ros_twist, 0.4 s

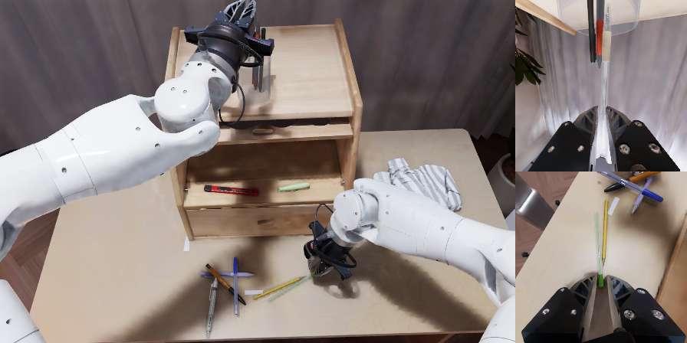R 405 -118 35, -15 31 -94, 89 45 0, 16. L 653 28 576, 95 -31 8, 31 95 -4, 8. Camera 9 -3 983, 58 2 -81, 0 -100 -3

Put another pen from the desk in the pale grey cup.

right_twist: {linear: {x: 0.000, y: 0.001, z: -0.031}, angular: {x: 0.00, y: 0.01, z: -0.01}}
right_gripper: {position: 0.016}
left_twist: {linear: {x: 0.005, y: 0.001, z: -0.105}, angular: {x: 0.00, y: 0.01, z: 0.00}}
left_gripper: {position: 0.000}
